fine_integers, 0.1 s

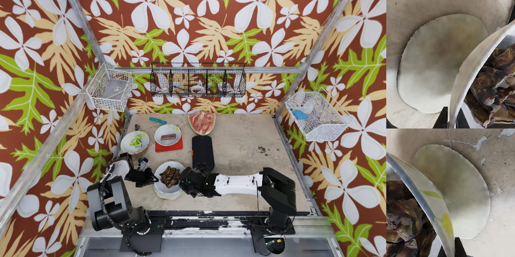R 174 126 76, 29 53 -80, -43 -67 -61, 6. L 201 268 77, 10 -62 -78, 14 -76 63, 5. Camera -115 66 904, 63 0 -78, 0 -100 -1
17424,12612,7605,-24031,6880,-1848,577,20144,26755,7674,24498,2219,598,499

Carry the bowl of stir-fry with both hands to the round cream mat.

18389,13652,5838,-23919,6413,-2796,0,21010,27567,5752,24526,1859,1202,0
